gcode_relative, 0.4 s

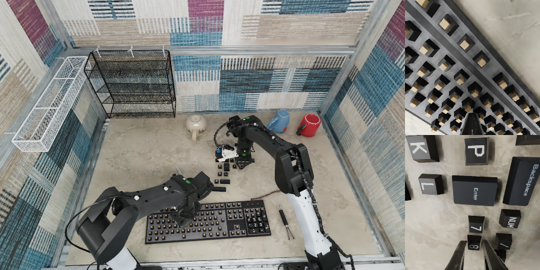R 418 -111 18, -9 0 -100, 99 -6 -9, 21. L 182 120 29, -3 1 -100, 74 -68 -3, 0. Camera -117 55 899, 63 0 -78, -2 -100 -2

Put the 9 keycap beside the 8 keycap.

T1 G91 G1 X0.2 Y0.2 Z8.3
T2 G91 G1 X0.0 Y0.2 Z0.2
